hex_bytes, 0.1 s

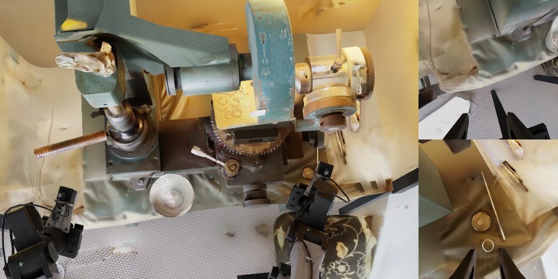R 259 1324 230, 18 77 61, 94 4 -34, 28. L -319 1206 120, 11 91 39, 97 -1 -25, 45. Camera 1367, 0 97 26, 100 0 0

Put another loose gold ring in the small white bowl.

7AE8008428007D0801B4E80080080080080080083F
